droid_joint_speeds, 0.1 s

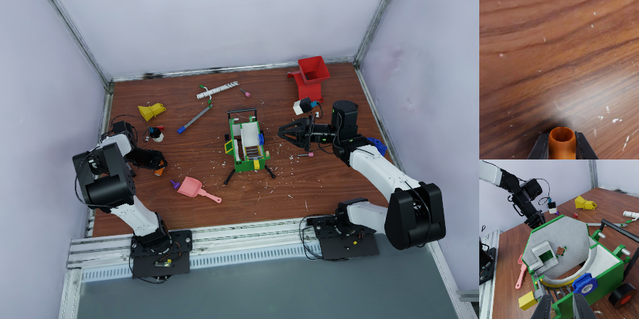R joints 9 63 34 3 -60 -4, 260 -116 214, 31 92 -23, 88 -37 -31, 16. L joints 15 97 51 -40 23 34, 290 315 19, 18 -37 -91, -36 -89 28, 19. Camera -199 45 936, 46 -2 -89, -9 -100 -2

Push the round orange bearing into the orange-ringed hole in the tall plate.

[0.00, 0.00, 0.00, 0.00, 0.00, 0.00, 0.81, 0.01, 0.00, 0.01, -0.01, 0.00, 0.01, 1.00]
